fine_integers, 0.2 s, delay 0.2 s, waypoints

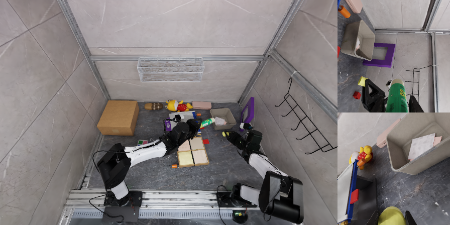R 345 -315 135, 84 31 -45, -9 -74 -66, 29. L 330 -110 274, 70 -69 -17, 10 -13 99, 29. Camera -122 54 892, 65 1 -76, 1 -100 0
34496,-31493,13527,-22036,5486,-11488,2936,32987,-10957,27367,16449,6644,5928,2911

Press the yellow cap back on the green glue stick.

34685,-28272,25404,-16159,5101,-6858,48,33569,-12798,28527,15628,4260,4162,0
